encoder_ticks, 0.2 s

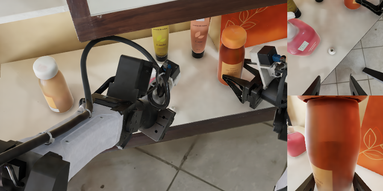R joints -34 127 32 81 -66 -14, 379 -249 53, 83 55 -9, 55 -83 2, 56. L joints -33 88 47 -15 10 14, 295 -46 75, 38 -45 -81, -77 -64 0, 46. Camera -114 33 759, 56 -7 -82, -22 -97 -7
1658,3490,2407,2967,1292,1893,56,1670,3044,2581,1878,2165,2208,46

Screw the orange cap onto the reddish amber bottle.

1645,3512,2417,2979,1340,1918,17,1645,3113,2605,1928,2118,2139,46
